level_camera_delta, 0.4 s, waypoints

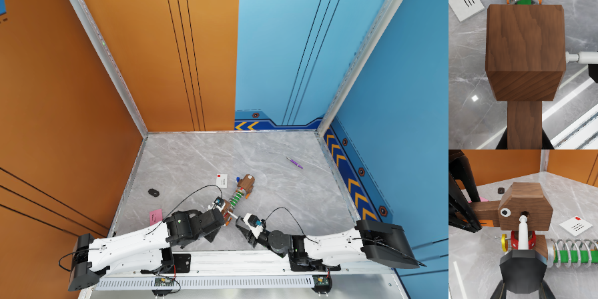R 55 780 238, -78 26 57, 59 1 81, 31. L -55 767 237, 30 86 41, 81 0 -59, 22. Camera 892, -1 78 63, 100 2 0

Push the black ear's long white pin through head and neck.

R498501502500500500469 L500500500500500500478
